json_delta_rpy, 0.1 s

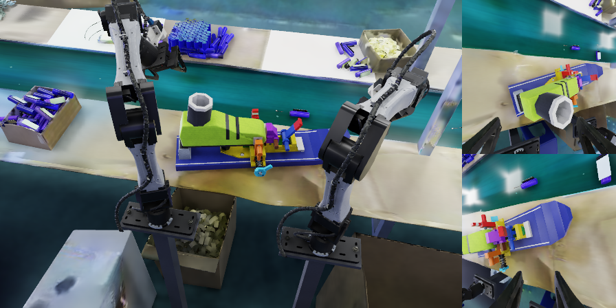R 281 -268 189, 40 43 -81, -2 -88 -48, 38. L 289 246 285, 42 -38 -82, -1 -91 42, 89. Camera -579 -89 970, 66 12 -74, 19 -98 0

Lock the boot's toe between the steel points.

{"left": {"rotation": {"roll": -0.1, "pitch": 0.0, "yaw": -0.2}}}
